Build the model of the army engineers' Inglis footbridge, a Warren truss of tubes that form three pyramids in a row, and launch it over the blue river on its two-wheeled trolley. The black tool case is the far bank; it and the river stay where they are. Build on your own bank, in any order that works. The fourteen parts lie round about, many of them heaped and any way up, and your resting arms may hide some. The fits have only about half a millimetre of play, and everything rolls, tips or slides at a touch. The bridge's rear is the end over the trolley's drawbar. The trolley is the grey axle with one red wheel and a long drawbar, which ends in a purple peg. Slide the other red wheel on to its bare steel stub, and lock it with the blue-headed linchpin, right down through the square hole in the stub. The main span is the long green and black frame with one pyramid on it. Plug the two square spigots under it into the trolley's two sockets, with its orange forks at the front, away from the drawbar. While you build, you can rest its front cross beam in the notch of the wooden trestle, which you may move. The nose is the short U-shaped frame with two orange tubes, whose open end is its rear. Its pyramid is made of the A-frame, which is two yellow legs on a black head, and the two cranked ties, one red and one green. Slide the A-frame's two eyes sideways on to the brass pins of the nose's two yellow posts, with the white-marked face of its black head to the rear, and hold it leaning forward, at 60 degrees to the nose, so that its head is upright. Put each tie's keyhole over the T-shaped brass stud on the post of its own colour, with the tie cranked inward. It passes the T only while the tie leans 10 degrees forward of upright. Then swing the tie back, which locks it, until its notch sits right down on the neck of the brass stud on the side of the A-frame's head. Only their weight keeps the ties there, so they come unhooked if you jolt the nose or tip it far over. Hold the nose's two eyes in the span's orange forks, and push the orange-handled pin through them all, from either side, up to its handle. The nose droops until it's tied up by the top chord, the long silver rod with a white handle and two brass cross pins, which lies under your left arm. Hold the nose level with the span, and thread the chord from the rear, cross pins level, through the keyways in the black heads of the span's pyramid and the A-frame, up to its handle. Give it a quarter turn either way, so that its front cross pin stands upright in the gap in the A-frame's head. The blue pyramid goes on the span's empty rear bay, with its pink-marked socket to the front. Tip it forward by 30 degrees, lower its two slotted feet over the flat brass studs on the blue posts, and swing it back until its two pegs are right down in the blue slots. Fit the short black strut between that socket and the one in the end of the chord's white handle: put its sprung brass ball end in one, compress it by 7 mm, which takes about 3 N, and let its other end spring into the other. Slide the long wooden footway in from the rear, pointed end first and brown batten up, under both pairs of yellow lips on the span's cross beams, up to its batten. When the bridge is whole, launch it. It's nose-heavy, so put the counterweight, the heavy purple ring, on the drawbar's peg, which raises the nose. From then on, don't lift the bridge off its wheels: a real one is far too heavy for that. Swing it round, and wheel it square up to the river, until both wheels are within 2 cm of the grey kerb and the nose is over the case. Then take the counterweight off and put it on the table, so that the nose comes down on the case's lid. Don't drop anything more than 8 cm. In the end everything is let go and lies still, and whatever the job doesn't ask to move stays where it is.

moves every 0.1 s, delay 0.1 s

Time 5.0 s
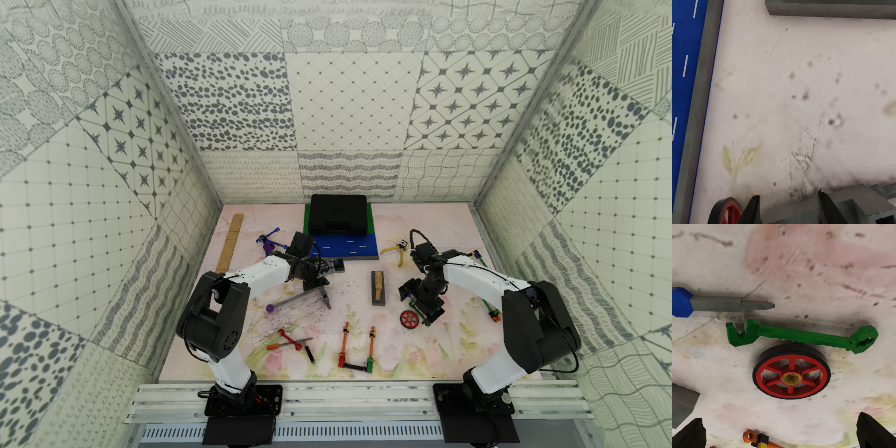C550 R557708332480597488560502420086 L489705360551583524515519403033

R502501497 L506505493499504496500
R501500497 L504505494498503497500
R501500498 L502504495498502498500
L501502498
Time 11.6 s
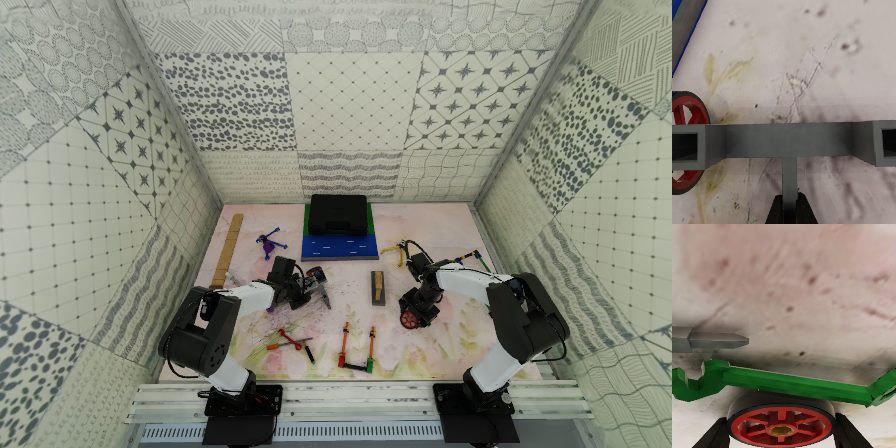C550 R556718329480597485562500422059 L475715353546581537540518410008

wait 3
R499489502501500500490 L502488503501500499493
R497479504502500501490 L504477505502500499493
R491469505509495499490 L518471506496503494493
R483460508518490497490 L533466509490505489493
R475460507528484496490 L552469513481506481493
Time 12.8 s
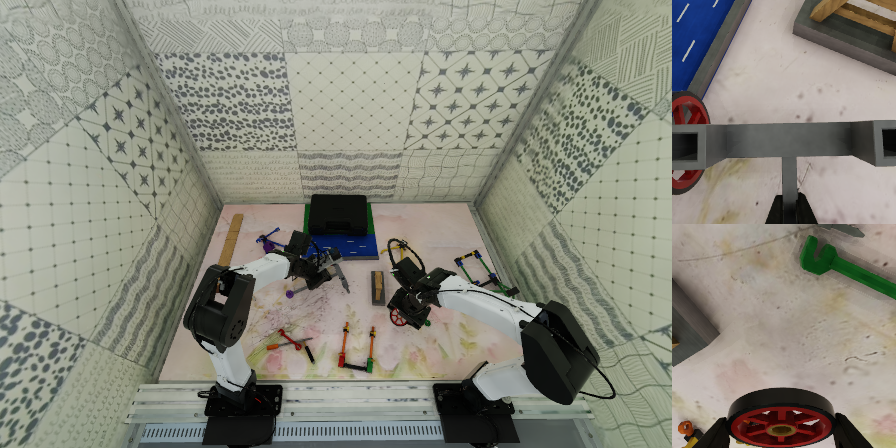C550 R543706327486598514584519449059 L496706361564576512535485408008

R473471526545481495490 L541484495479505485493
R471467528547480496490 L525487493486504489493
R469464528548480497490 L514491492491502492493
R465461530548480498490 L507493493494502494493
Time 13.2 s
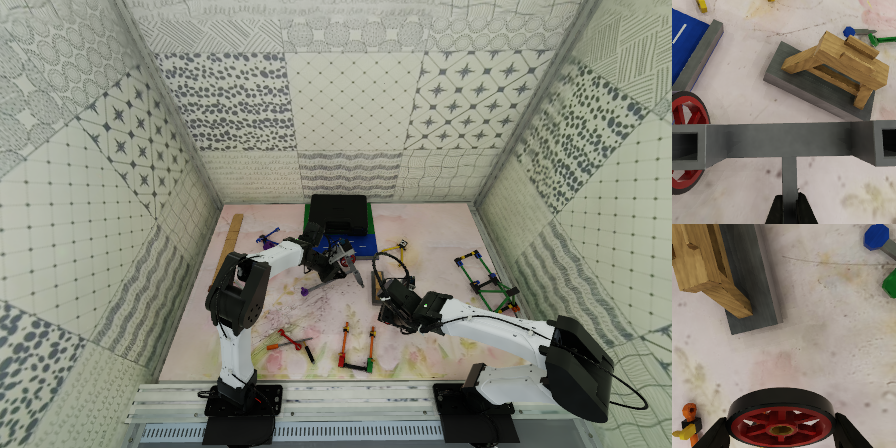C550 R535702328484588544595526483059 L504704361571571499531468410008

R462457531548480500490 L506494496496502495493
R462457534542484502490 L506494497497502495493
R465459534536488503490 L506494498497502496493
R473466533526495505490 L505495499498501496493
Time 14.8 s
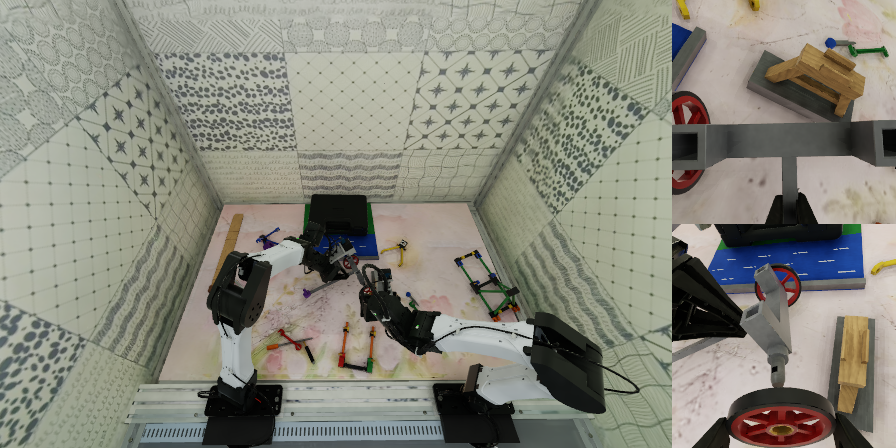C550 R521692341470558576595523520059 L506703360574567495528463411008

R498496500
R498497500
R499498499
hold
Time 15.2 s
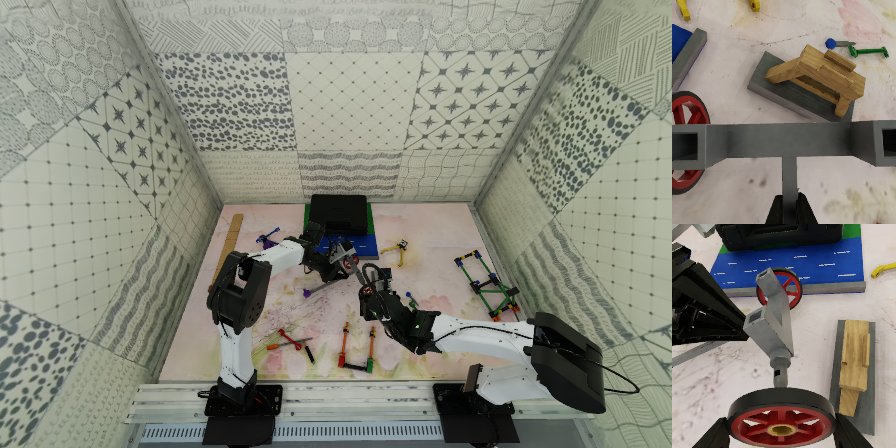C550 R521691341470557577595524520059 L506702360574567495528463411008

hold
R500500503499500502490
R499501506498501503490
R497502507498500504490
R496503505498500504490
R495505501498499503490
R495507499497498501490
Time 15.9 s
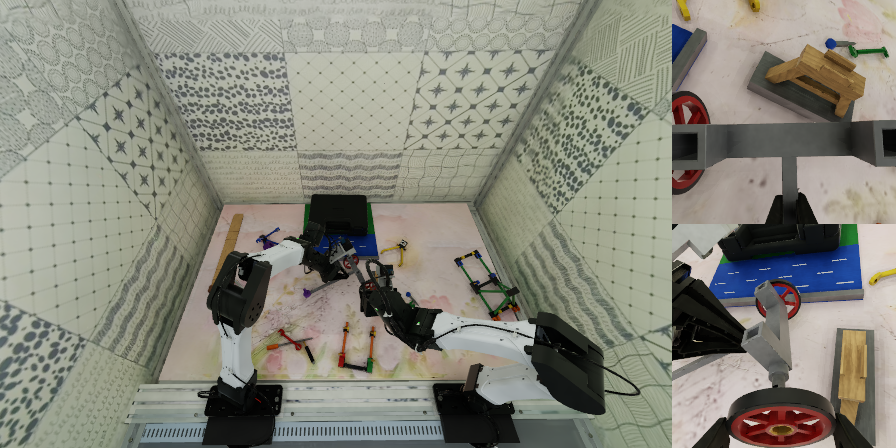C550 R521690343469555578595527518059 L506702360574567495528463411008

R496508498497498501490
R497508498497499500490
R497508498
R498507499
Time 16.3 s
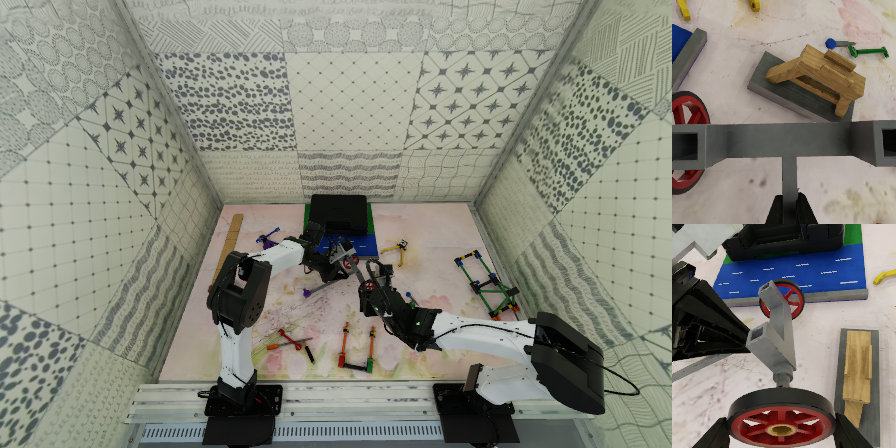C550 R520690343469556577594527519059 L506702360574567495528463411008

R499505499
R499502499
hold
hold
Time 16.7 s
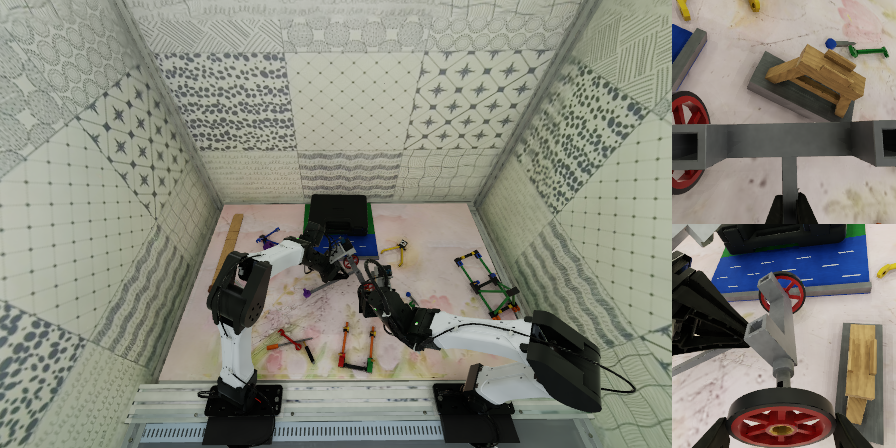C550 R520692343468557576594528519059 L506702360574567495528463411008

hold
R500502503
R499503505
R499503505
R499500503
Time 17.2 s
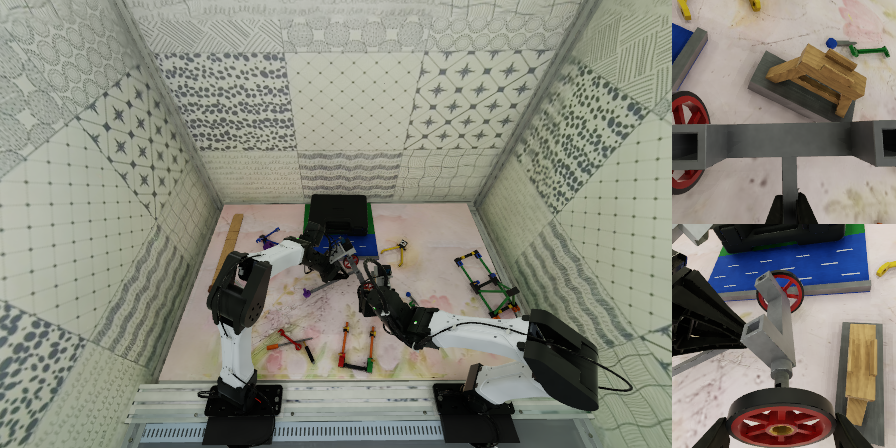C550 R520693344469558575595527518059 L506703360574567496528463411008

R499498502
R499497502
R499497502
R499498501
R499498501
hold
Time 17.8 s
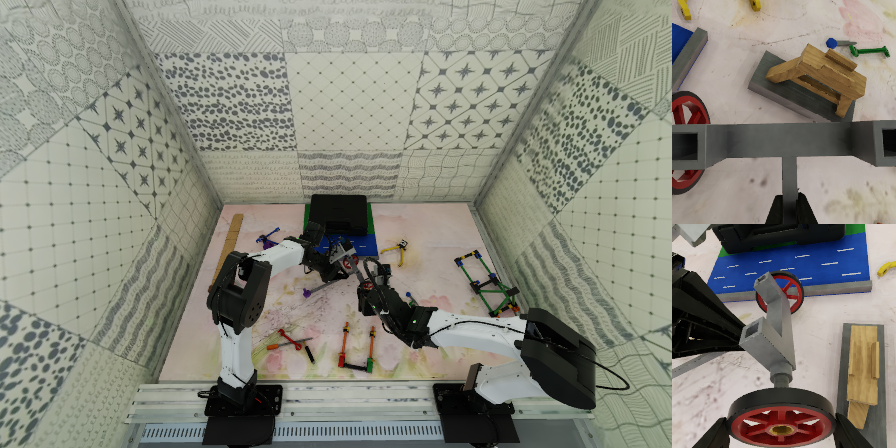C550 R520693344468557576594528518059 L506703360574567496528463411008

hold
hold
R500501501
R500502503
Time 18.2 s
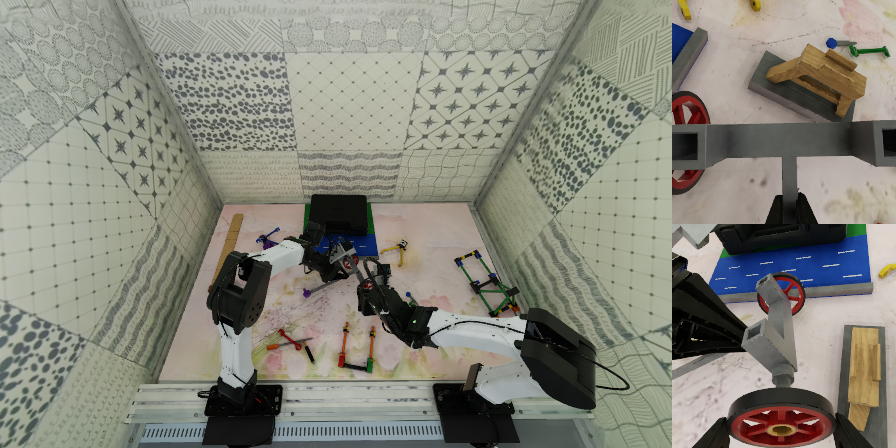C550 R520692344468557576594528519059 L506703360574567496528463411008

R499502504
R499503505
R498502506
R497502507
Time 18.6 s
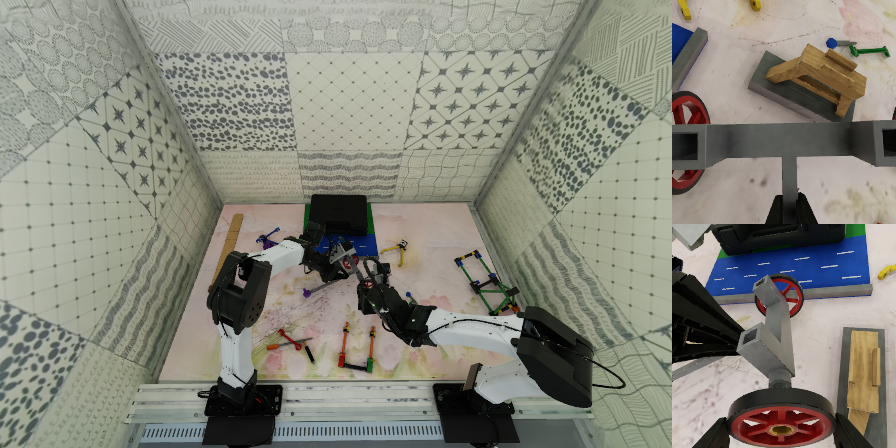C550 R520693346469557576594527518059 L506703360574567496528463411008

R497502506
R498502507
R497502507
R497502507
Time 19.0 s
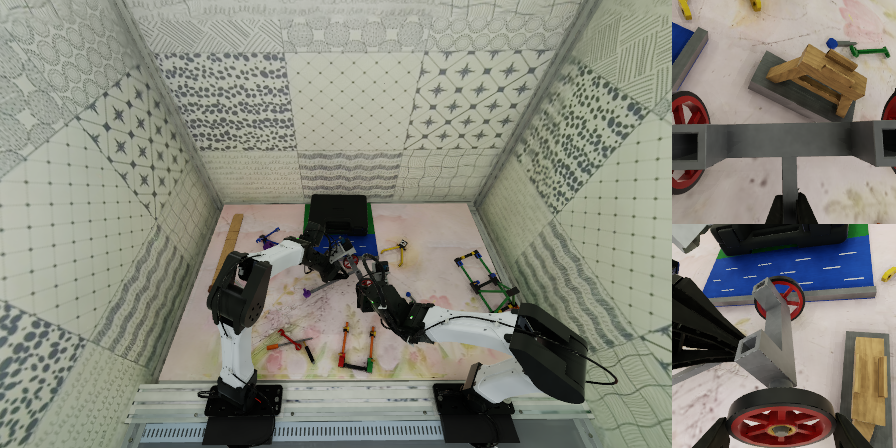C550 R519694348468557576594527519059 L506703360574567496528463411008

R497502508
R497502508
R497502507
R498501505
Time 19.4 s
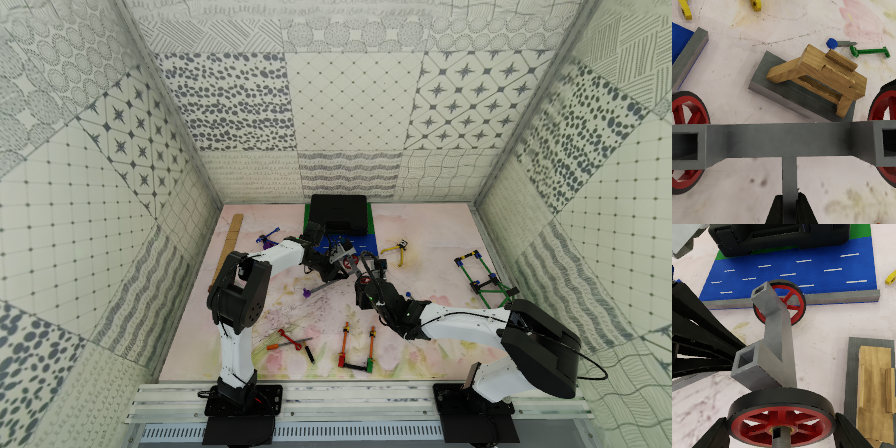C550 R518695350469558575594527519059 L506703361574567496529464411008

R499500503
R499499503 L501498498
R499499503 L501498498
R499499502 L501498498
R499499502 L501498498
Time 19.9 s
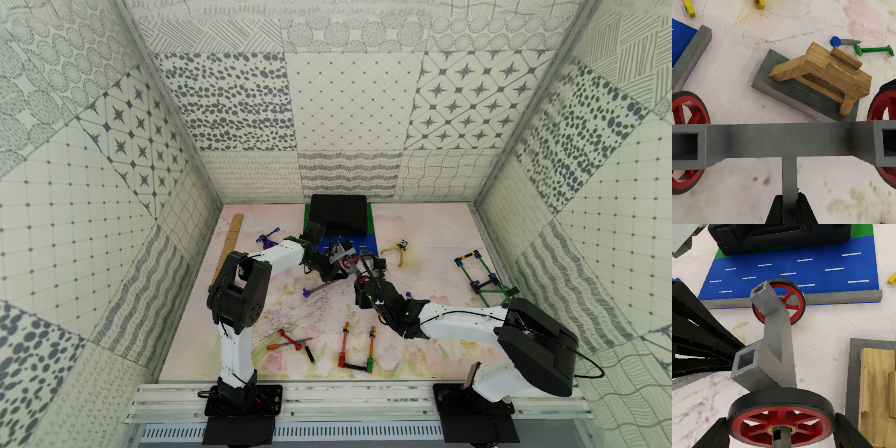C550 R518695350468558575594527519059 L505703361573568496529464411008

R500499502 L501498498
R500499502 L501498498
R500499502 L502498498
L502498498
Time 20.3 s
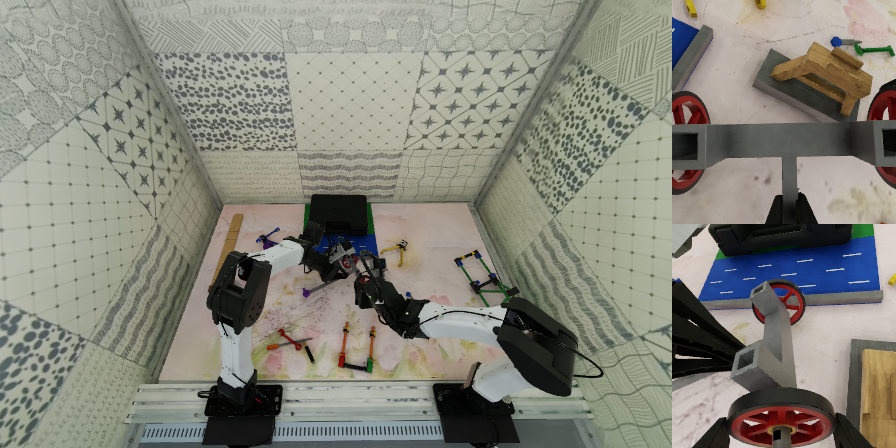C550 R518695351468557575594527519059 L505703361573568497529464411008

L502498498
L502499497
R500500500 L502499497
L501499497
L501499497
L502499497
R500500498 L501499497
R499500495500499500490 L501499497
R499500496500499500516 L501499497
R500500496500499500516 L501499497
R500500496500499500515 L501499497
R501503495 L498501503
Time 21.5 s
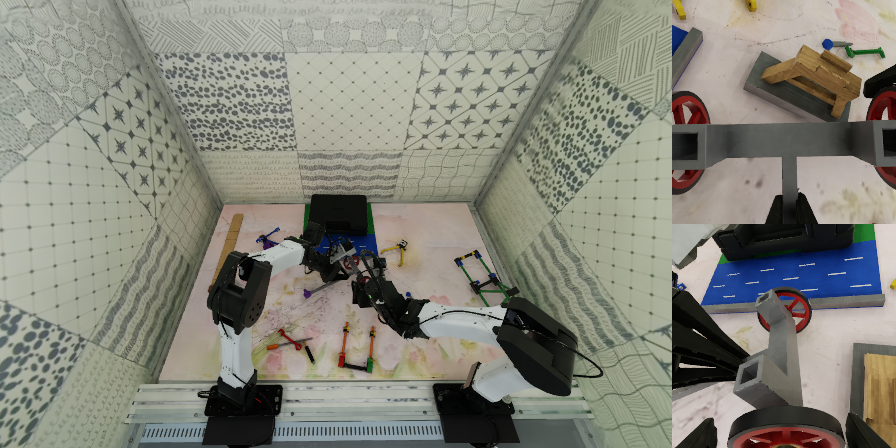C550 R517694351467556576594529519074 L507702358575566493526461412008

R502504494 L495502508503498502493
R502505493498499498500 L494502508503498502493
R503505494498499498500 L495502507503498502493
R504505495498500498500 L496502507503498502493
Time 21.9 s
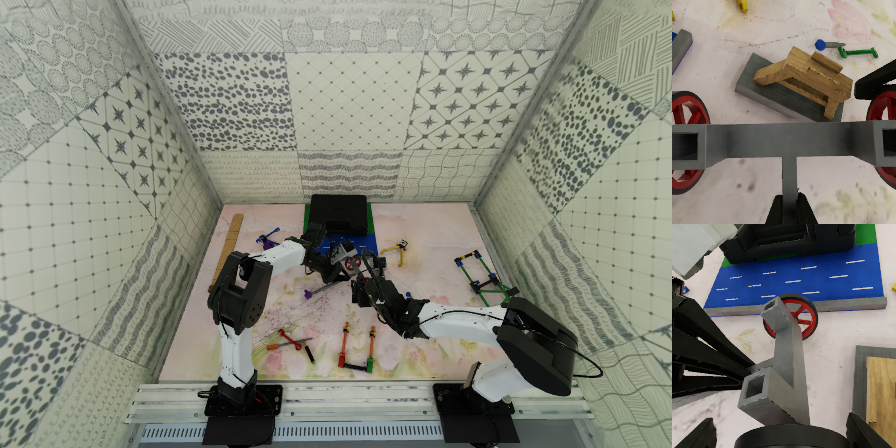C550 R517694351467556576594529519074 L507702358575566492525461412008

R504505495 L496502507503498502493
R504504496 L496502506502498502493
R503503497 L498501504
R502501497 L499501502
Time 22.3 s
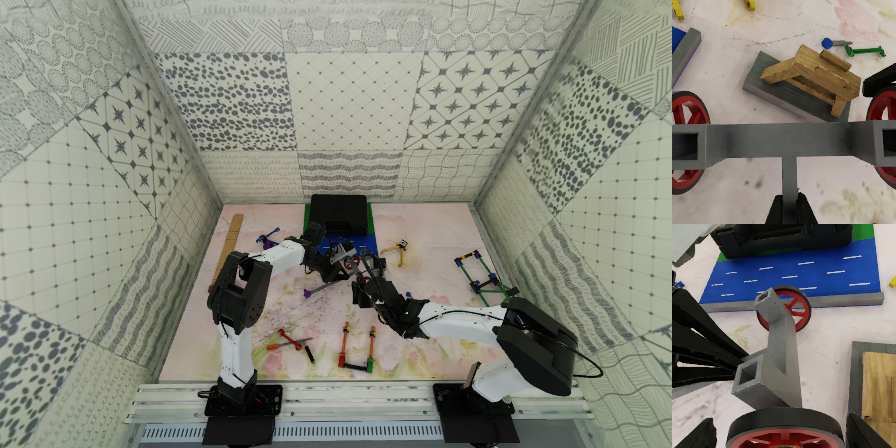C550 R518695351468558575594527519074 L506703360574567495527463411008

hold
hold
hold
hold
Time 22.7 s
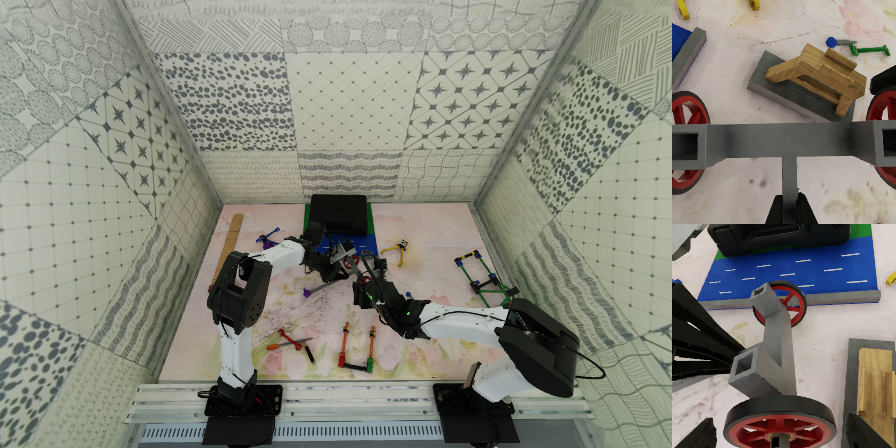C550 R518695350468558575594528519074 L506703360574567495528464411008

hold
R502500493500501499500
R505500487
R520497479495498495496
R533494477491495491500
R548495476483490484488
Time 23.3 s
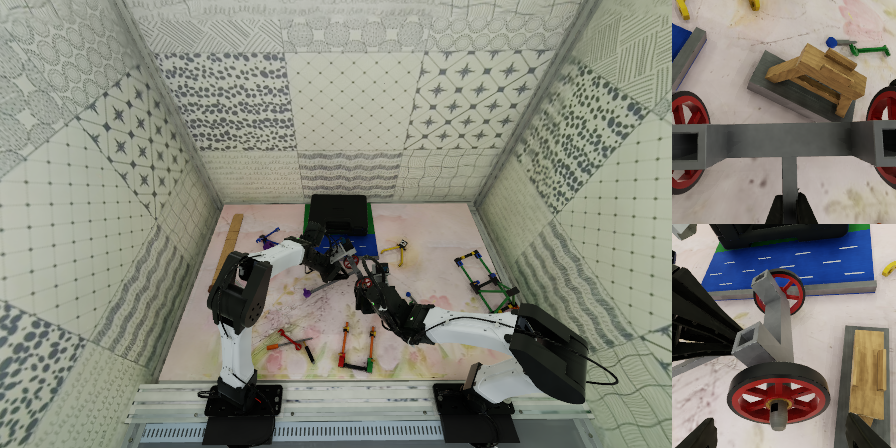C550 R522693344468560574594526520071 L506703360574567495528464411008

R556502473475484477490
R560515474468480470485
R557519474465476468490
R552526484463473468485
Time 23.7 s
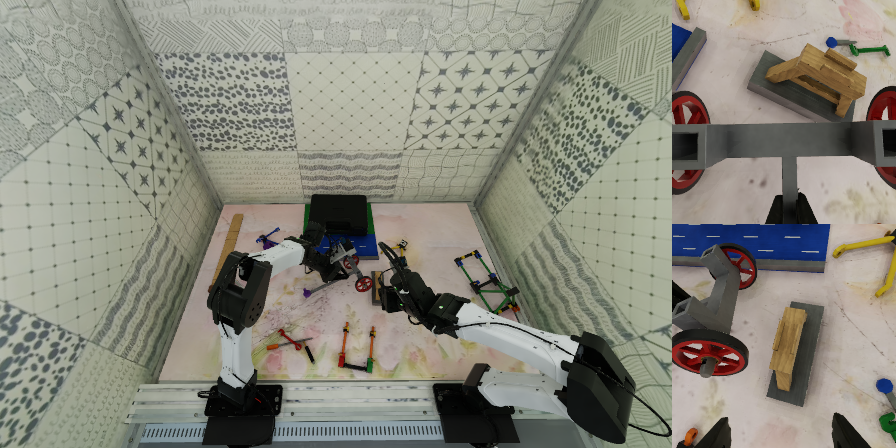C550 R540690342476579556596511524053 L506703360574567495528464411008

R550532493461472468490
R541539509460472470486
R533539520462472473490
R522534517470476481492
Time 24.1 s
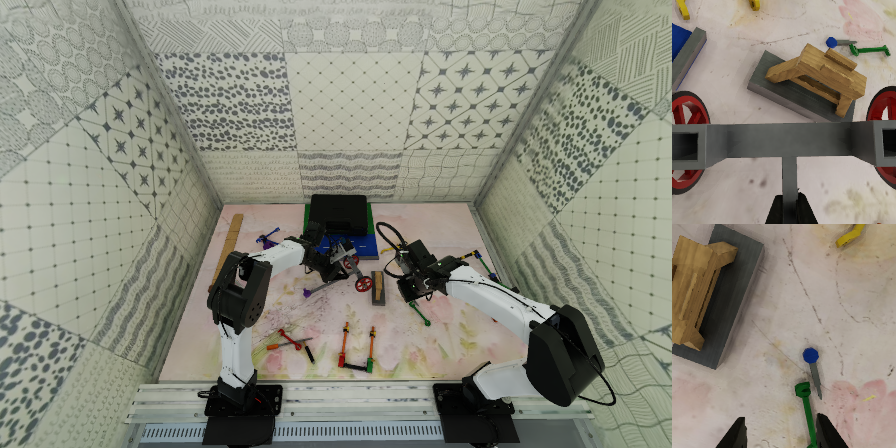C550 R555700348498598521591493541035 L506703360574567495528464411008

R516529510478481488500
R511521498486487494500
R507516495491492497500
R503510496494495499500
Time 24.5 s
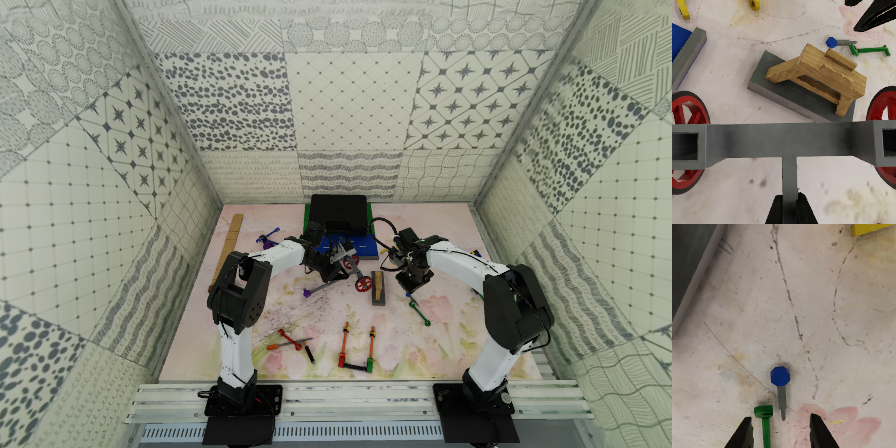C550 R558707352505600507583491554032 L506703360574567495528464411008

R502508496494497499500
R503509495494498499500
R503508495494499499500
R503508495494499499500
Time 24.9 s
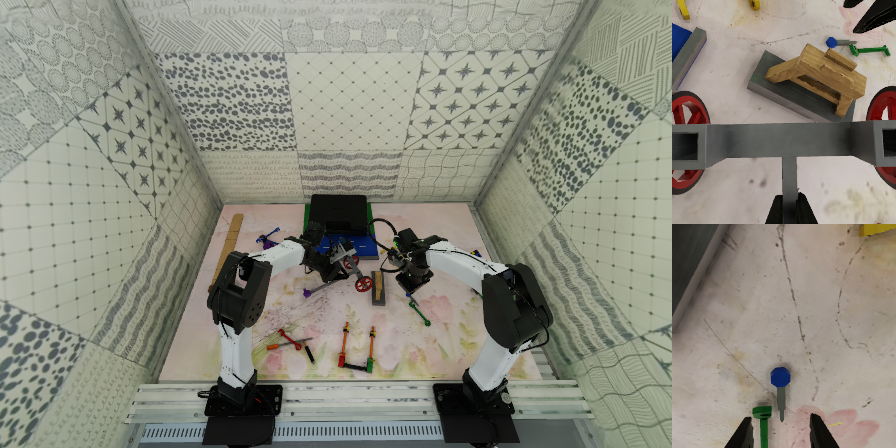C550 R558707352506600507583491556032 L506703360574567495528464411008

R503507495494499499500
R502506497495499500500
R501502499
hold
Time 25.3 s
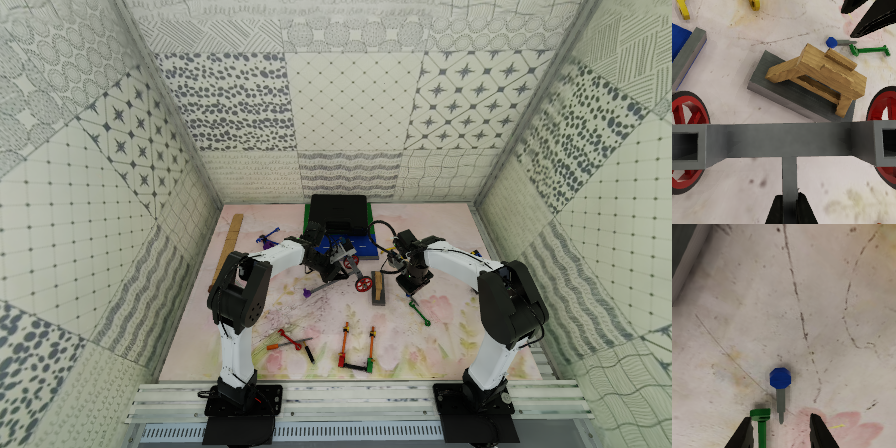C550 R559709351507600503582492557032 L506703360574567495528464411008

R498498500
R498499499
hold
hold
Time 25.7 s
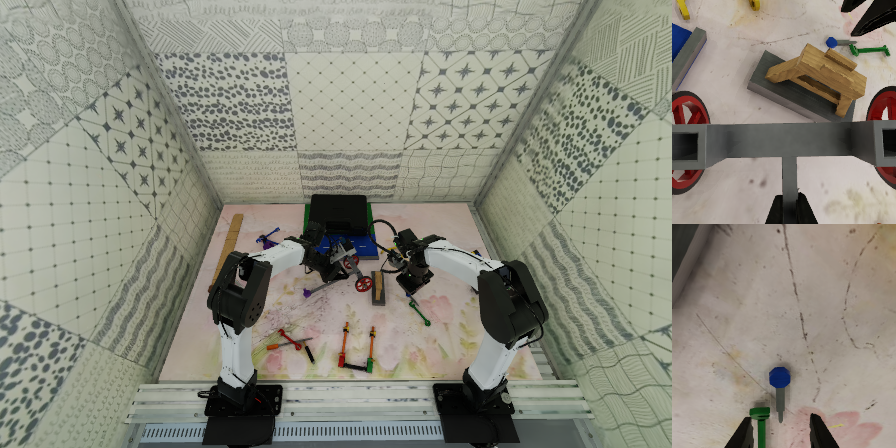C550 R559709351506600503582493557032 L506703360574567495528464411008

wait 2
R500508500
R501515499501501500500
R501516498
R502519497
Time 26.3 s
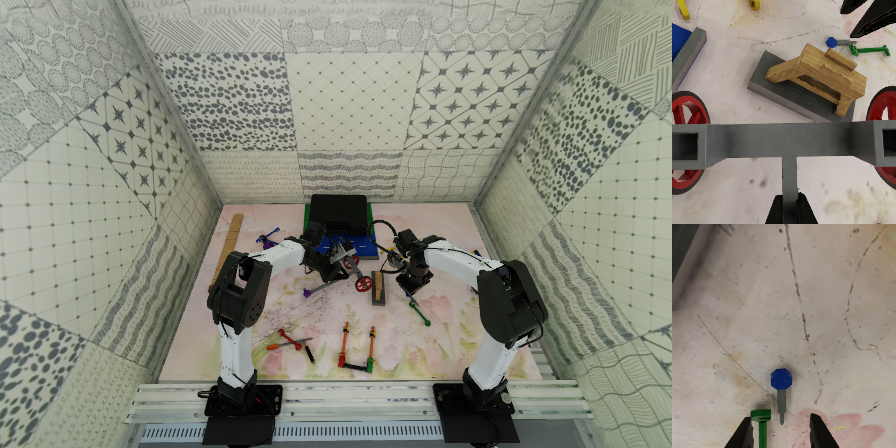C550 R559711351506600503582494557032 L506703360574567495528464411008

R502518499
R501517500
R502514499
R502513499
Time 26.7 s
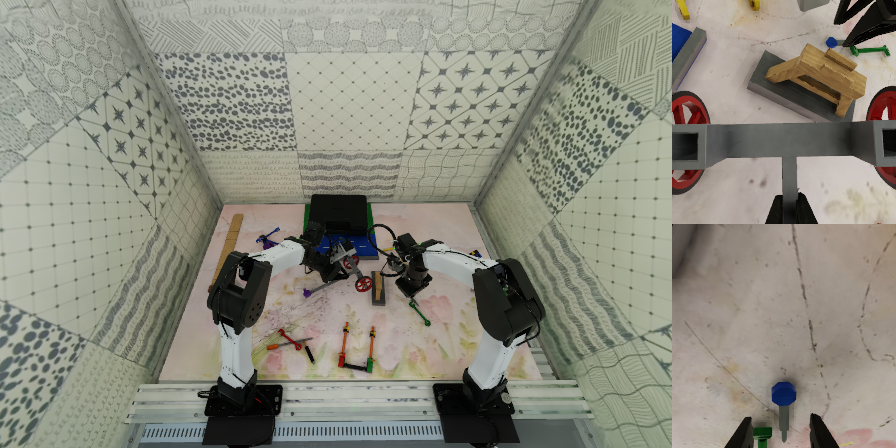C550 R559714351506600503582494557032 L506703360574567495528464411008

R502513499
R503515498
R503516498
R503512498
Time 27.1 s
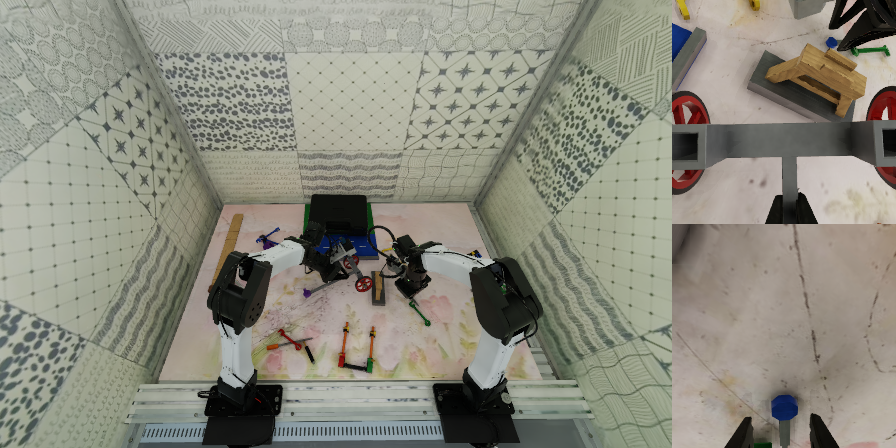C550 R559717351506600503582493557032 L506703360574567495528464411008

R503509498
R503506498
R503506497
R503506496
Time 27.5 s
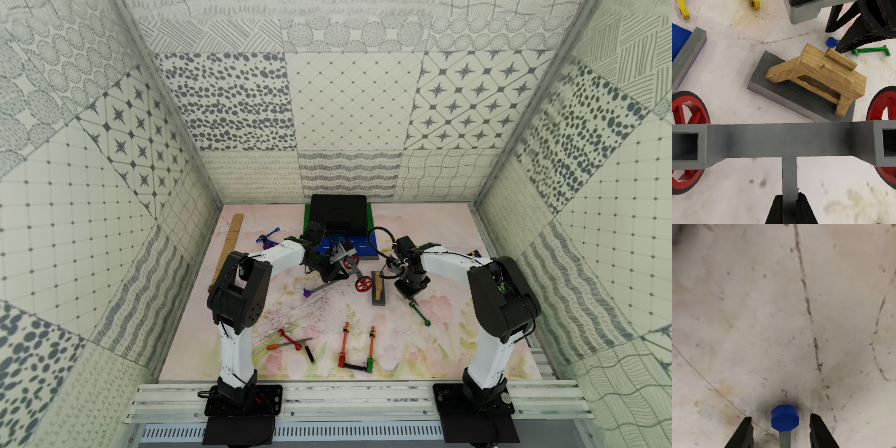C550 R559718352506600503582493557032 L506703360574567495528464411008

R503506496
R503505497
R502502499
R501502500
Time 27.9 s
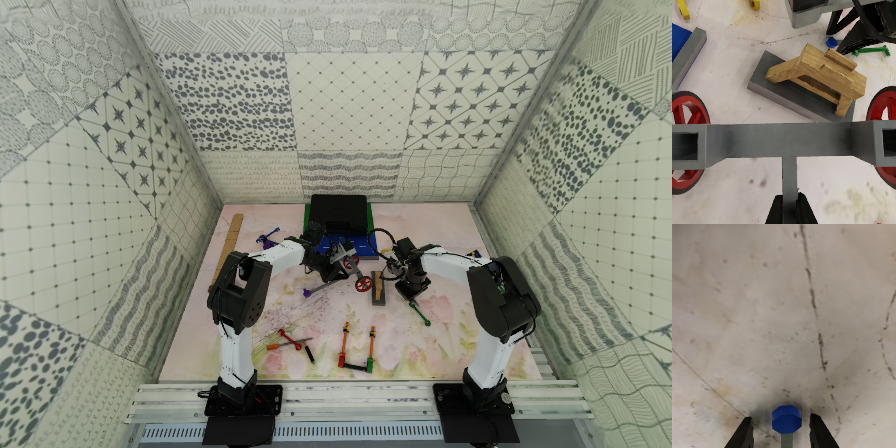C550 R559719351506600502582494557032 L506703360574567495528464411008

R501501500
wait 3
R501501500501501500468
R501501500500501500468
R502501501501500499486
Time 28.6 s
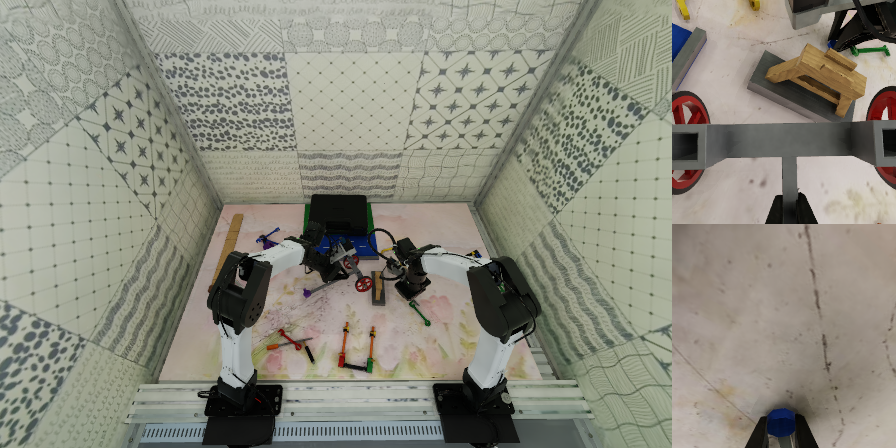C550 R559719350505600502582495557016 L506703360574567495528464411008

R502501501501500499485
R502501501501500499485
R502501501
R502501501
R502501501
R502501501
R502501501
R502501501
R502501501
R502501501
R501489502502500500490 L501499498500500498493
R500476504 L503498496500500496493
R500459502505500499490 L503497497500500497493
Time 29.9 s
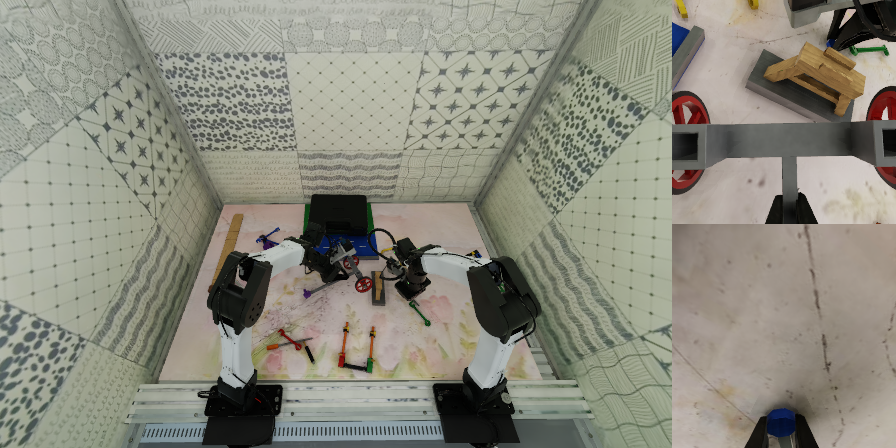C550 R559719350505600502582495557016 L506704359574567494528462412008

R499441501507500499490 L503494501502500497493
R498418502513500500490 L504491505504500497493
R499404502515501500490 L503491505504500498493
R498398499517502499490 L502492505503500498493
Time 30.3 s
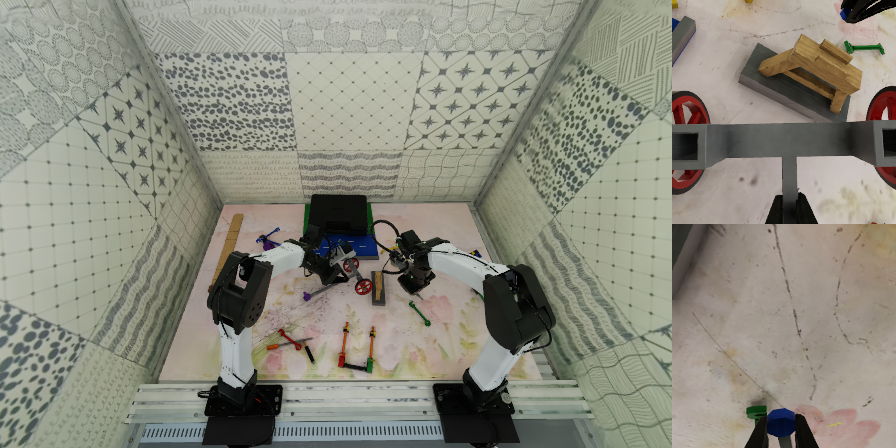C550 R559701352505599512583489555016 L506704358575566494527461412008

R500399495517502498490 L502492504503500498493
R502402492517503498490 L502493504503500498493
R505404490518504499490 L502495503
R506403490519505500490 L501497502
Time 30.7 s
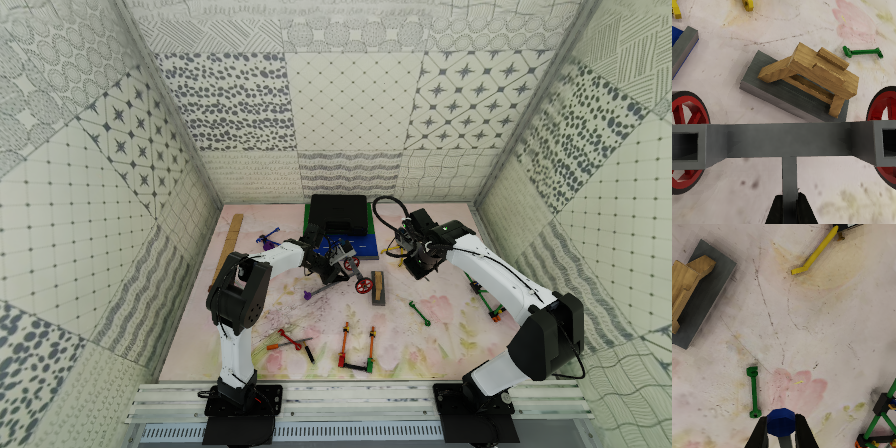C550 R558672354505595530584479550016 L507702359576565495526462411008

R506402490521506501490
R503402490522505502490
R502403490522505503490
R477426490522499505490
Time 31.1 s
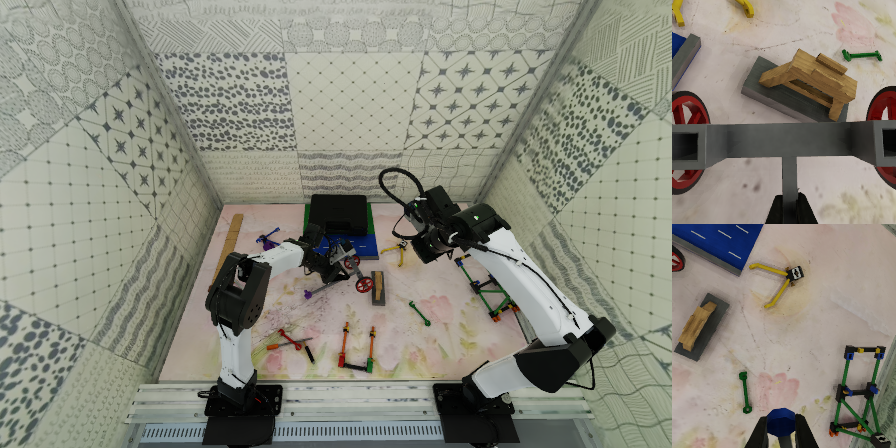C550 R556643354503586551586472542016 L507702359576565495526463411008

R452451492522493507490
R430480494519489508490
R421485500521490512490
R417482507523494517490
